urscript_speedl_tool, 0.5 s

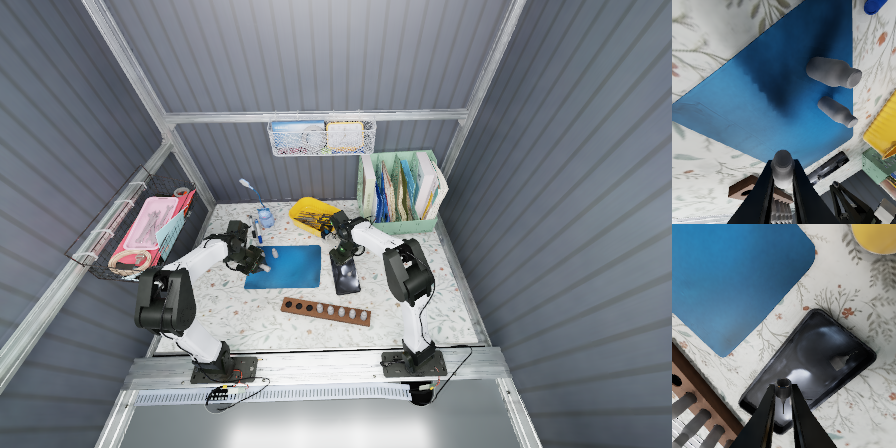R 0 830 485, -25 97 4, 68 15 71, 15. L -296 821 460, 31 93 19, 46 -32 83, 19. Camera 892, -1 77 63, 100 1 0

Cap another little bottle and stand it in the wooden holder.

speedl(in_tool([0.022, -0.067, -0.047, 0.20, -0.09, 1.02]), a=5) # right
rq_move(230) # right
speedl(in_tool([-0.123, 0.042, 0.031, -0.46, 0.22, 1.05]), a=5) # left
rq_move(216) # left
